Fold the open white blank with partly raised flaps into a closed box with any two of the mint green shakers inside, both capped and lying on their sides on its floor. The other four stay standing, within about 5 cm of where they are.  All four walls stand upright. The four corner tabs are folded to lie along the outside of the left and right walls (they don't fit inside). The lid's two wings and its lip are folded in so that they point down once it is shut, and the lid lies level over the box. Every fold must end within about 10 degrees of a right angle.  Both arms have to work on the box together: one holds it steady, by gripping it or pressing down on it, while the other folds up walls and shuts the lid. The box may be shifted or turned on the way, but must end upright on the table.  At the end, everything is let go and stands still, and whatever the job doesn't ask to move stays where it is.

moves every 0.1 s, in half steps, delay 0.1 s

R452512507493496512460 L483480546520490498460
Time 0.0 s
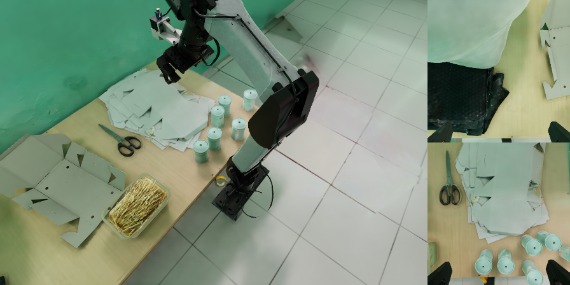C557 R474609377466590529565500576085 L364606250464588530563499578086

R403522513482492524460 L464460590540478499460
R363544511473488530460 L459466637557476498460
R343556505466486532474 L461476663569476498474
R343562489462486531484 L486516655570480493483
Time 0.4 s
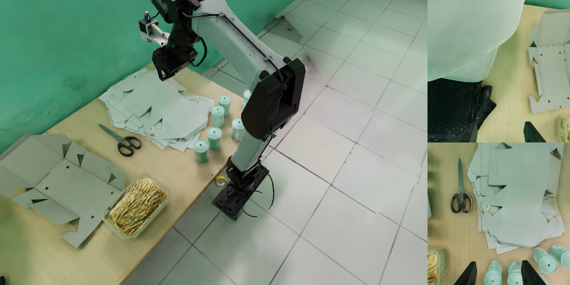C557 R459616379458589517561513578033 L361604265463583542557485581034

R345558480462486531500 L503548643567484488495
R351562467459486528500 L525570620563486487500
R354566457457486527500 L532566605562490491500
R361572445454486524500 L538570589560492493500
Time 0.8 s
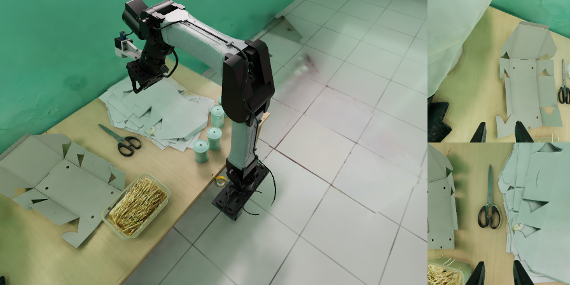C557 R436629376449586497552534578030 L367624281470577556548461579030

R368574437452486520500 L539572579558494493500
R377578426452486517500 L540578567552496494500
R383578419450486516500 L541580560546498494500
R395582410453486513500 L529574553537498497500
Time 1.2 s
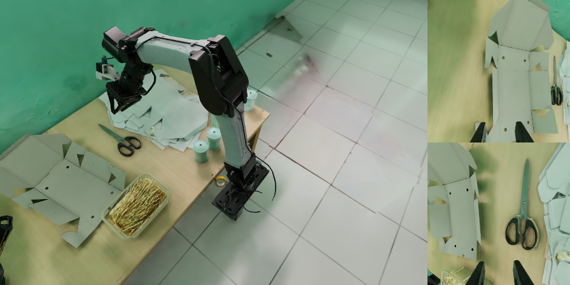C557 R418644366446580474545553572030 L377648287475570566542446573030

R404584410455486510500 L517566548530500499500
R425582422464488506500 L502548541518500500500
R443580434473490504500 L501536530511502499500
R467562455480494502500 L498506524509502502500
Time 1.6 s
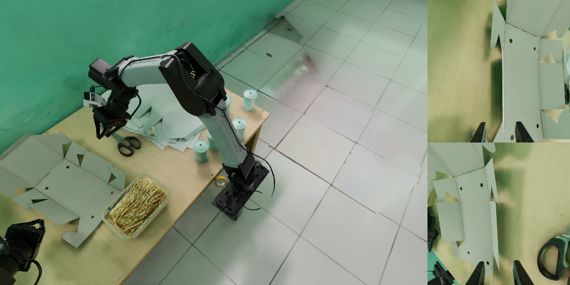C557 R406659354447574458540565564030 L380662290478569569538441571030

R483546468487496500500 L497492519510502503500
R491522480490498500500 L500488516509502502500
R496510483492498501500 L501492511507502501500
R497506485493498499500 L502494510
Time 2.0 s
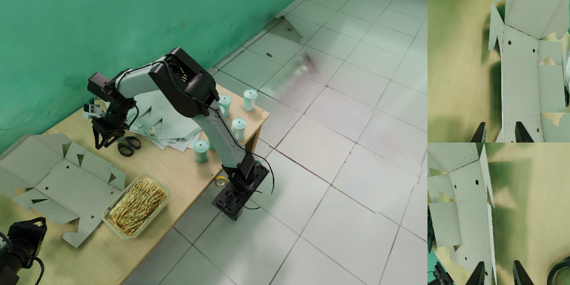C557 R404664352447573456540567563030 L379662291477567570539440570030

R500506484493498499500 L502496510
R501506483491498498500 L504496508
R503506484491498498500 L503498505
R502506486493498499500 L503500503
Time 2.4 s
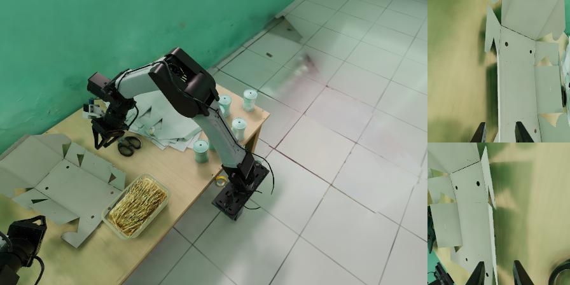C557 R403664351447572455539568562030 L380661292478566572540439568030

R503506490494498498500
R502506494
hold
hold
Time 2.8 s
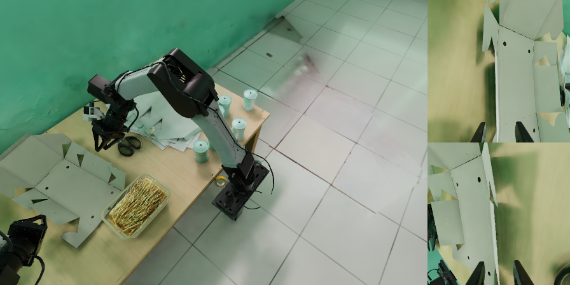C557 R404665350448571453539569561030 L380661293478565572540438568030

hold
hold
hold
hold
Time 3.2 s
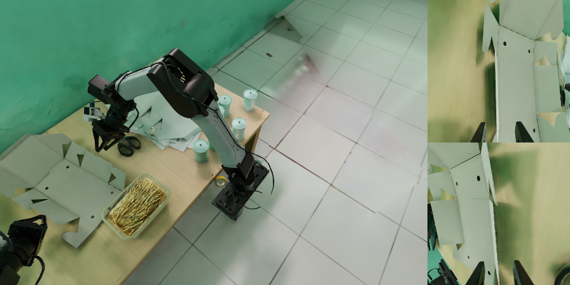C557 R404665349448571452540569560030 L380661293478565572540438568030

R499496502
R497496503
R497496503
R491506492500496500500 L494510511499496502500
R481516482497492497500 L489518522499494504500
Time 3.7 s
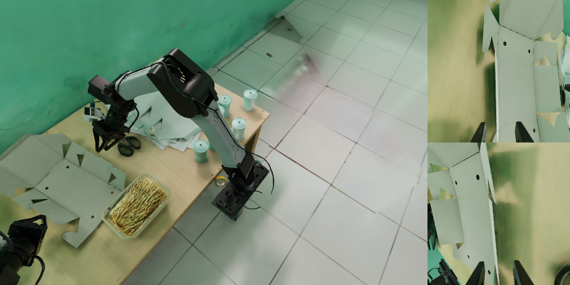C557 R404666349449571452540569560030 L380663293479566572540439568030

R472528474495488496500 L489530532497494503500
R469534469495484496500 L485532537497492503500
R473528473495486496500 L483522533497492503500
R478520476497488497500 L483508533499494504500
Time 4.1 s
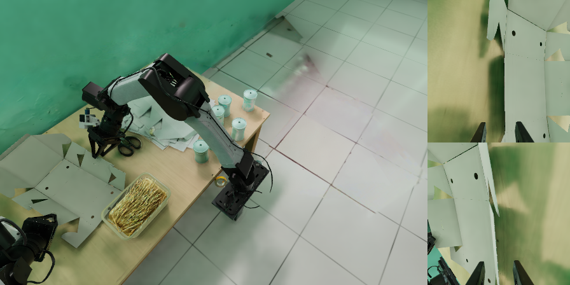C557 R399671345454572447539569561030 L382671296481571568538441572030

R484504484500494500470 L481488529502494507470
R489494488502496501470 L481482523504496508470
R492490494500498503489 L481486510499494507488
R497498503 L484506492488490505500
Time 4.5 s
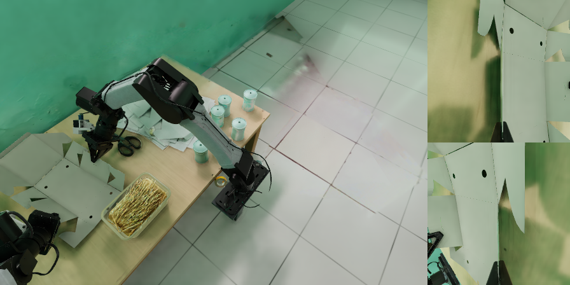C557 R397671342456570445536571561002 L382671299480570569539441571002

R497498503 L483506486473488514500
R497498503 L483508480458488520500
L484504482443488528499
L485502480435488534499
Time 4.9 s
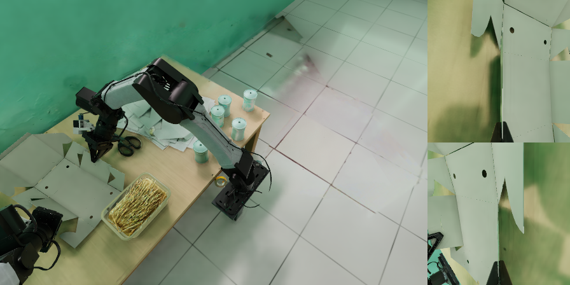C557 R397671342456571445536570561002 L383670301474577558544456578002

R500500503 L486498486432488538499
R500500503503502497499 L488494490435490537499
R505504504508502494499 L488492498446492533499
R508508506512504489499 L489490504457494527499
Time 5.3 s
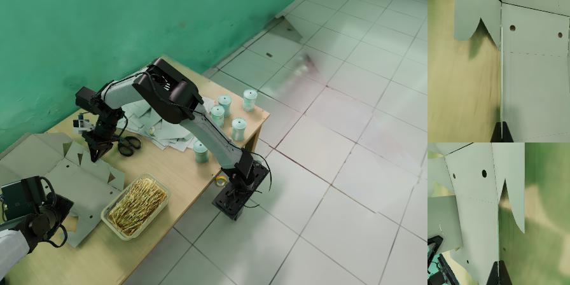C557 R397671343456572446536569562002 L384669304462584538549483586002

R512508505525504479499 L487490503473494520499
R515508504540504471499 L489490504487496513499
R516504500553504464499 L489490501495496509499
R518504500560504459499 L489490501498496506499
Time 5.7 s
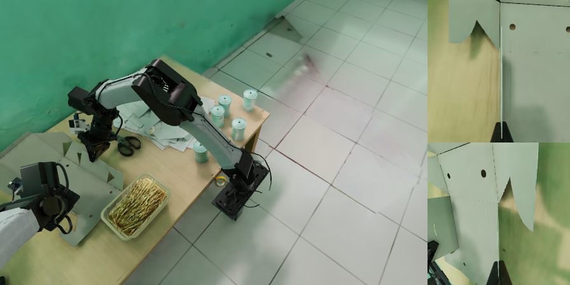C557 R396670341462582456541557571002 L384669306458585530549493587002

R521502499564504457499 L489490501498496506499
R523502501564504457499 L489490501498496506499
R517506498562502460499 L487490500498496506499
R512508495558500462499 L486490498498496506499
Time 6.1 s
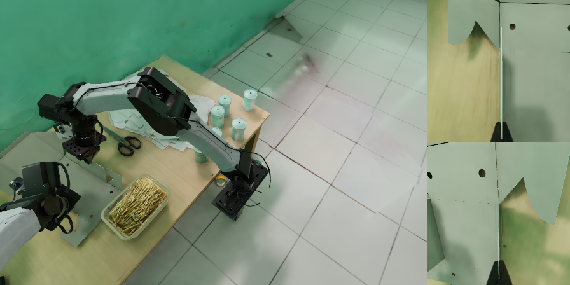C557 R395668338477596484549526583002 L385669306457585530550494586002

R502508491543498473499 L486490498499496504499
R496504489531496484499 L490492500
R504504498516496490499 L497494503
R506502502511496493499 L498494506
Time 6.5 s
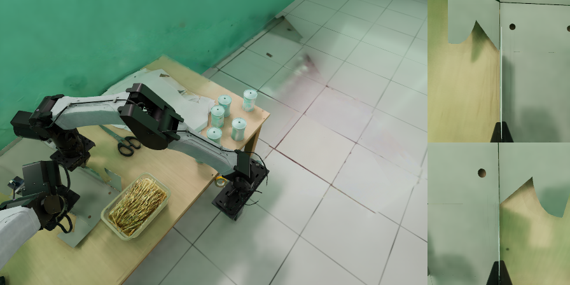C557 R392668336485599500550508586002 L384668305455585528549497587002

R507502501507496495499 L499496504503500500525
R507504501505496497499 L500498503501498498525
R508506499504496495499 L504494498503500500517
R505506504 L508490494
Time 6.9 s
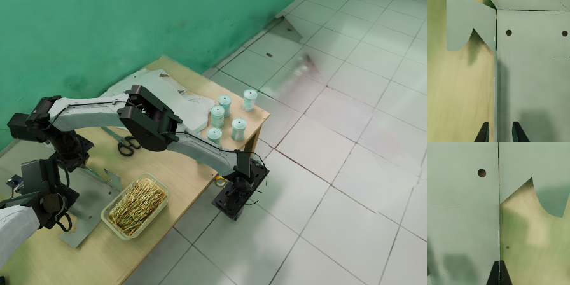C557 R392667335485599501549506587002 L383667307455584530549495587025

R505506507 L520472485511500499500
R504506508 L532450477518500500500
R502504507 L549436463536488491513
R501504506 L563434459549478481513
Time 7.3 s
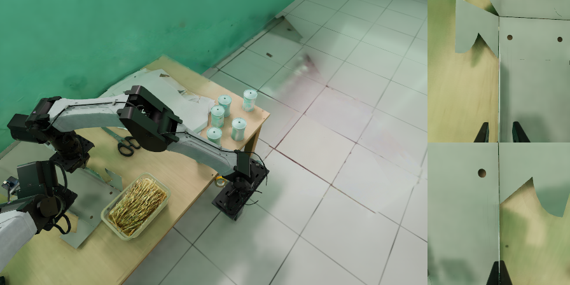C557 R393668335486599502549505587002 L385661304454582535546488588030

R499504504 L573454446559464466507
R500504503 L577470439565454453500
L578488435567450441500
L578498435568450437500
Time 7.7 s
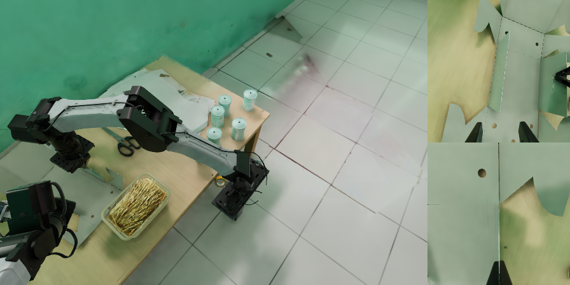C557 R393668336487599502548504588002 L396654294459575551524455586037

L573508441566456436500
L569514445564460436500
L552528465552472447500
L539540481540482458500
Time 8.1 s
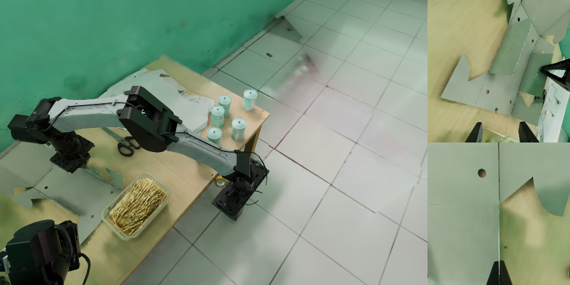C557 R393668336487599502548504588002 L406656283467566567488426567037

L523552491520492475500
L516554493506498487500
L511530499504502495500
L510516500
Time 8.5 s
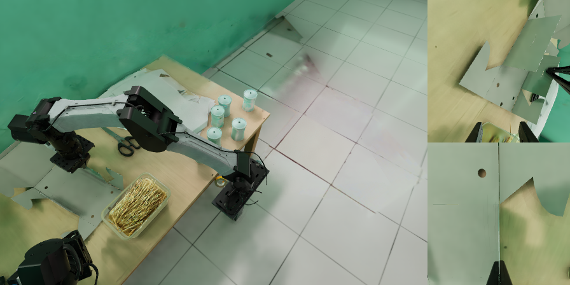C557 R393668336487599502548504588002 L407663282468566568480425564037

L510508500
L510510498
L509512495
L511514493
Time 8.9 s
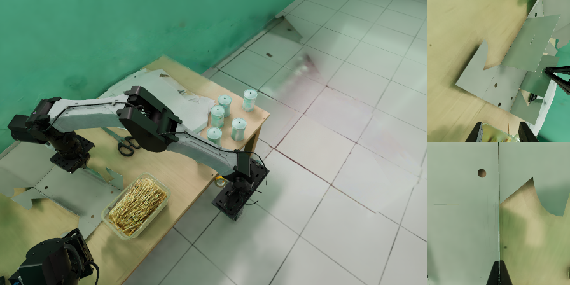C557 R393668336487599502548504588002 L407662283468565569480424562037

L508512494
L505506497
hold
hold
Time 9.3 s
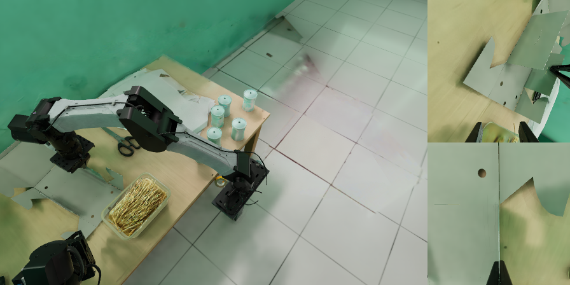C557 R393668336487599502548504588002 L408664282470566569480425563037

hold
hold
hold
L491508508508492494500
L483514517517486488500
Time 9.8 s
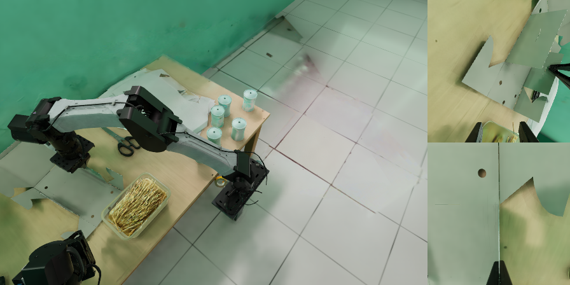C557 R393668336487599502548504588002 L408665282470564571480424561037

L480532515516482487500
L474540512513480487500
L477534509508484491500
L480522509507490495500
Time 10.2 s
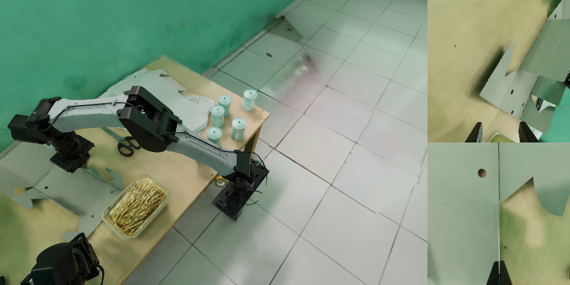C557 R393668336487599502548504588002 L406673282469566568472425560037

L484506513507494498500
L488504511504496498500
L487500515
L483498520
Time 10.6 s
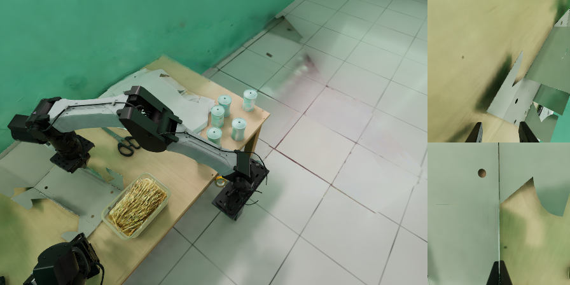C557 R393668336487599502548504588002 L405675283469566569470425558037

L480496525
L479488532
L485488534503496500500
L491490536
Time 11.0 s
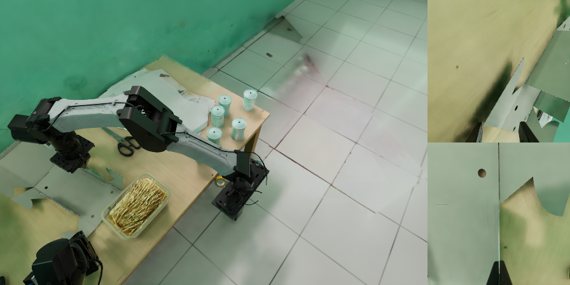C557 R393668336487599502548504588002 L403676286468566568468425558037

L496490539
L501490537
L503490537
L503490537503494503500
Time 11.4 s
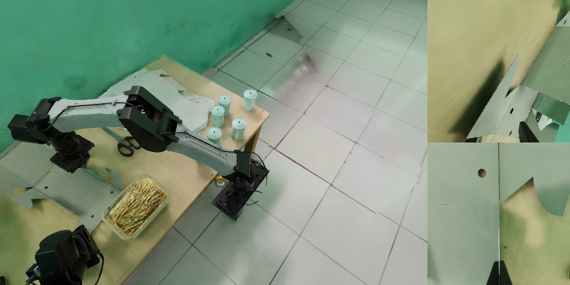C557 R393668336487599503548504588002 L404676289469567568469426559037

L501490537502494501500
L502492535500494503500
L500486534499494502500
L500484531496496502500
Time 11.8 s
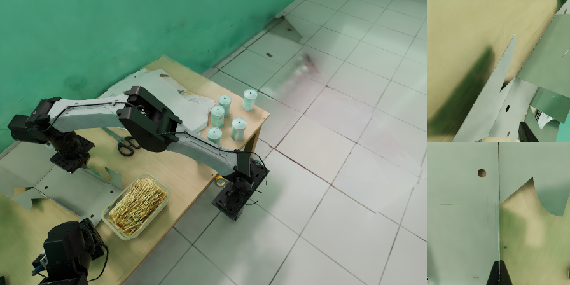C557 R393668336487599503548504588002 L406675295469566568469425559037

L493474528494496501500
L489470522493496502500
L483466520494498501500
L478460518
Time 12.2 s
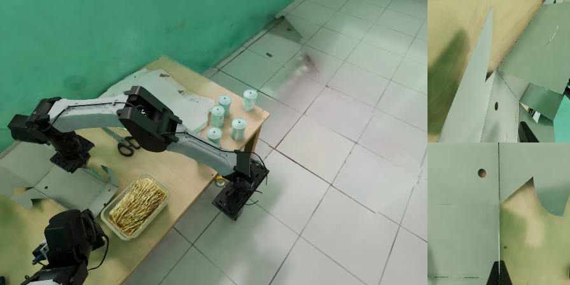C557 R393668336487599503548504588002 L406671299470567568469426559037

L471456520
L462456523499500502500
L461466522499500502500
L462474518499500502500
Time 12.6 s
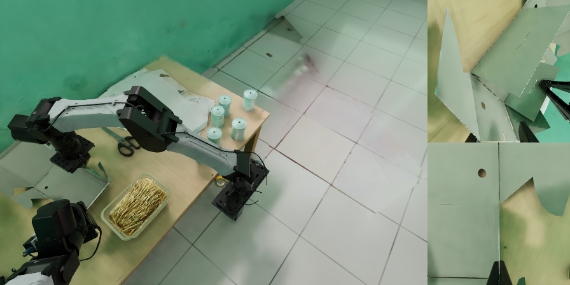C557 R393668336487599503548504588002 L401664303469566569468425558037

L470482514
L477490509499498502500
L486496507
L491500505
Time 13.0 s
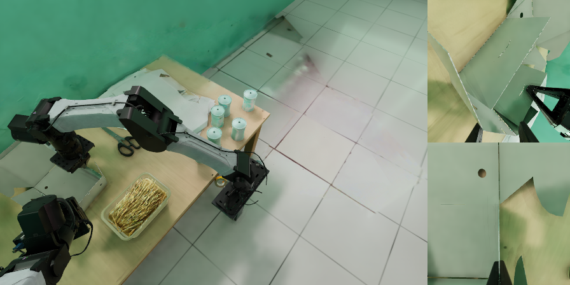C557 R393668336487599503548504588002 L398662304468565569468424557037

L491500505
L491500505
L491500505
L491498505
L493498502
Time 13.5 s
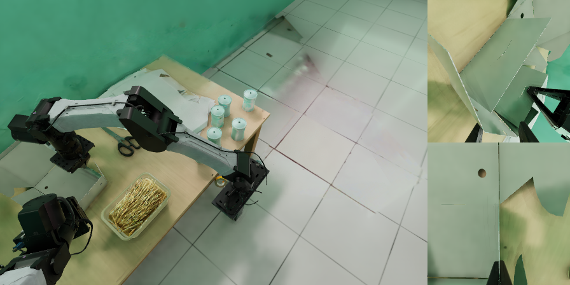C557 R393668336487599503548504588002 L397662305468565569468424557037

L497498500
hold
hold
hold
